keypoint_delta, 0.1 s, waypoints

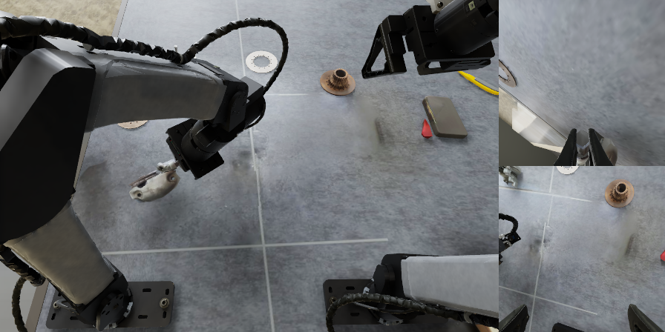R 214 281 321, -22 91 34, 96 14 24, 93. L -129 502 301, -48 86 19, 53 45 -72, 13. Camera 554, 1 87 50, 100 -1 0

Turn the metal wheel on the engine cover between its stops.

R471525512472482455453510492 L511490476495487544516497529
